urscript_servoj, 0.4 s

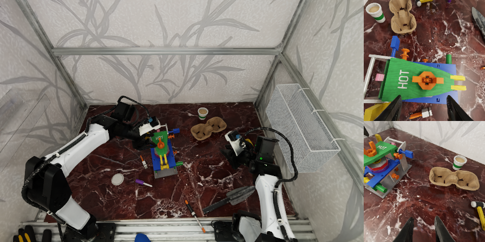R joints -15 56 40 -29 -45 -36, 282 -259 201, 67 55 -50, 64 -77 1, 30. L joints -23 95 81 -46 33 41, 332 58 198, 16 -66 -74, -96 -27 4, 60. Camera -121 -72 892, 63 0 -78, -1 -100 0
servoj([-0.2618, 0.9696, 0.6911, -0.5092, -0.7820, -0.6207]) # right
rq_move(174) # right
servoj([-0.3989, 1.6629, 1.4055, -0.8006, 0.5678, 0.7199]) # left
rq_move(93) # left

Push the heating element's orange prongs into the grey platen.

rq_move(173) # right
servoj([-0.3159, 1.5930, 1.3706, -0.9240, 0.5364, 0.4863]) # left
rq_move(153) # left
